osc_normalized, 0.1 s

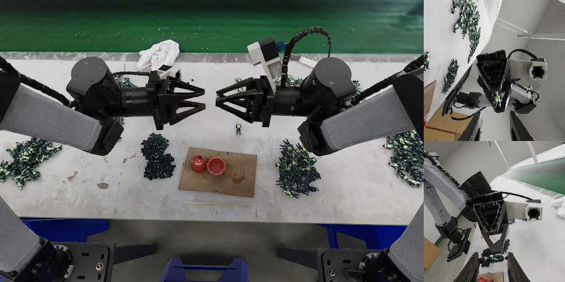R 309 -11 130, 2 100 2, 84 -1 -54, 34. L 308 35 127, 6 -100 -1, 37 1 93, 33. Camera 58 -4 548, 36 3 -93, 2 -100 -2

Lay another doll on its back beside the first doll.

[0.008, -0.004, -0.001, -0.004, 0.002, -0.008, 0.42, -0.003, -0.019, 0.006, -0.003, -0.004, -0.017, 0.28]
